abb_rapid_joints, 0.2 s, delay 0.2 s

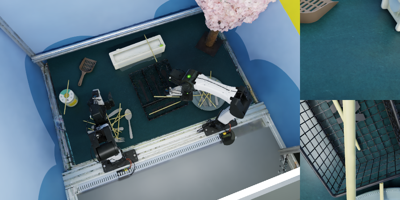R joints 38 88 71 -75 0 -31, 201 -148 123, -3 -1 -100, 94 -35 -3, 4. L joints 5 90 20 47 16 0, 380 291 72, 90 -20 -39, -18 -98 9, 93. Camera -124 168 1364, 28 -10 -95, -33 -94 0
T_ROB_R: MoveAbsJ [37.9,88.4,71.4,-75.0,-0.4,-31.4], vmax, fine, tool0;
T_ROB_R: g_MoveTo 3.7;
T_ROB_L: MoveAbsJ [5.1,90.2,20.0,46.7,15.8,0.5], vmax, fine, tool0;
T_ROB_L: g_MoveTo 93.0;

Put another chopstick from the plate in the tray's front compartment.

T_ROB_R: MoveAbsJ [41.9,100.3,68.2,-58.1,0.6,-51.4], vmax, fine, tool0;
T_ROB_R: g_MoveTo 0.0;
